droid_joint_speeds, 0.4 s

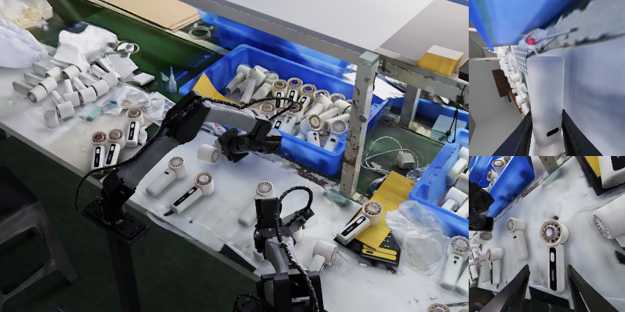R joints 46 37 15 -21 18 60, 196 -162 90, 70 28 -65, -15 -84 -53, 57. L joints -27 142 112 -82 -51 -31, 419 222 55, 15 80 -58, -5 -58 -81, 40. Camera -778 -762 1313, 61 47 -64, 61 -79 0

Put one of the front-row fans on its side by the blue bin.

[0.00, 0.00, 0.00, 0.00, 0.00, 0.00, 0.39, 0.00, -0.02, -0.15, 0.22, -0.01, 0.06, 0.71]
